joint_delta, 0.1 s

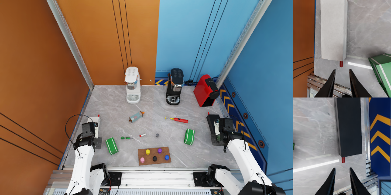R joints -10 55 36 -48 13 -10, 199 -383 87, 32 -30 -90, -9 -95 28, 33. L joints 16 48 31 -48 -12 17, 179 395 78, 33 31 -89, 7 -95 -30, 33. Camera -123 59 877, 64 1 -76, 1 -100 0

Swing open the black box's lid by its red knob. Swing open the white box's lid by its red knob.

R507515486496524477499 L497521509476471503499
